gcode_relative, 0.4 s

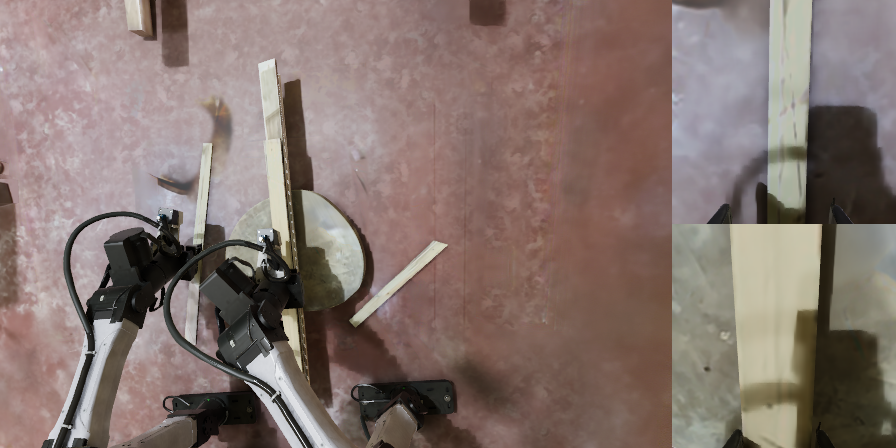R 311 -21 123, 21 0 -98, -3 -100 -1, 33. L 383 211 51, 29 -4 -96, -24 -97 -3, 46. Camera 422 -251 903, -3 15 -99, -13 -98 -14

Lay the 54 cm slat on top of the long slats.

T1 G91 G1 X-0.5 Y-0.4 Z-2.1 A0.0 B0.3 C0.0 S15.9
T2 G91 G1 X-5.5 Y-0.2 Z-17.4 A-0.1 B3.1 C0.0 S45.1
